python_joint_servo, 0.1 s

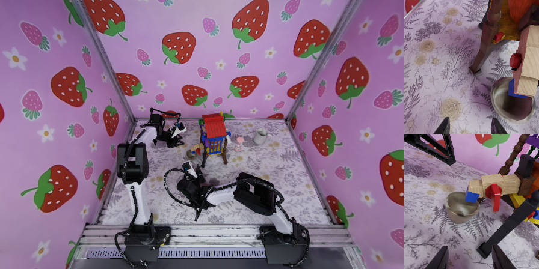R joints 70 125 70 22 62 11, 305 103 86, 97 6 -25, 15 -93 33, 43. L joints 0 120 94 -42 43 62, 470 182 113, 25 -70 -67, -94 -33 -1, 41. Camera -124 55 882, 64 0 -77, 0 -100 -1
right.servo_j([1.228, 2.189, 1.214, 0.383, 1.087, 0.192])
right.gripper.move(0.043)
left.servo_j([-0.006, 2.097, 1.636, -0.731, 0.759, 1.076])
left.gripper.move(0.041)

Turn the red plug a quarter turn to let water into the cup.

right.servo_j([1.193, 2.197, 0.985, 1.040, 1.017, -0.288])
right.gripper.move(0.033)
left.gripper.move(0.040)
